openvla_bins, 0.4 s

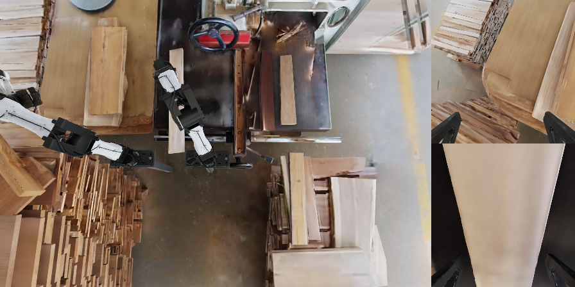R -198 -229 1118, -2 16 99, 100 -2 2, 94. L -741 -174 870, -33 -32 89, 91 -35 22, 95. Camera 1087, 0 -17 -98

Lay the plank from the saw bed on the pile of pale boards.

128 127 128 129 128 128 98 128 128 128 128 128 128 255
